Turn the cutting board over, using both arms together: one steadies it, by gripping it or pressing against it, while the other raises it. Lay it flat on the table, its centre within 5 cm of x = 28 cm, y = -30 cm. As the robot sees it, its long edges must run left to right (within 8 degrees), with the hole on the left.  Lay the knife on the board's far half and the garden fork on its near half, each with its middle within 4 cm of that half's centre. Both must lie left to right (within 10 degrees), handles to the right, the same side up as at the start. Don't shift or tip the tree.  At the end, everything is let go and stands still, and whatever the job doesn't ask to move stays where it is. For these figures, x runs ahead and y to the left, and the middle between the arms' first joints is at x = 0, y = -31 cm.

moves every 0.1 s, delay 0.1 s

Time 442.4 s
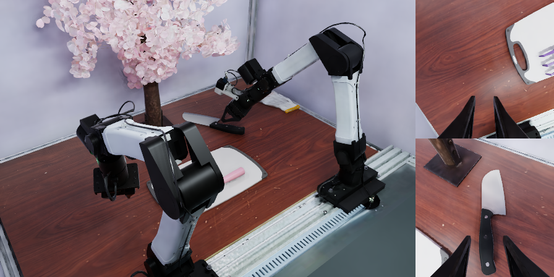C536 R514688538441575529544500590052 L444675423495595531598499517031

R501502499
R501502499
R501502499
R501501499
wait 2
R494507506502500501500
R488513513504500503500
R487523513503499502500
R487525512502499502500
R488517509502499502500
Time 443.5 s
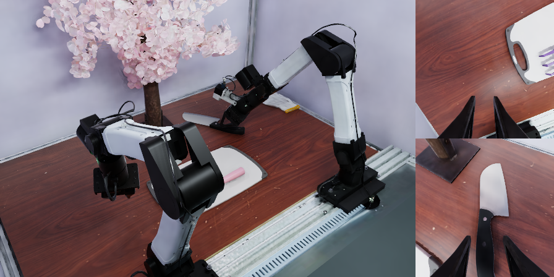C536 R513695539442576528544501590052 L444675423495595531598499517031

R489511507502499502500
R490504505502499502500
R492502504
R494501502
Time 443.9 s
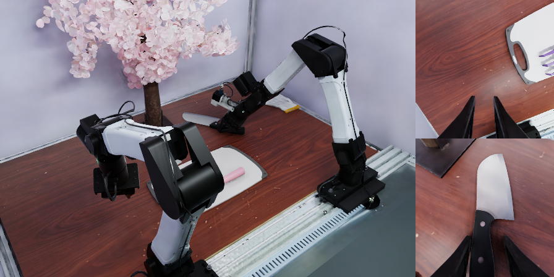C536 R511701541442576528544501590052 L444675423495595531598499517031

R496501501
R497501500
R498501500
R498501500
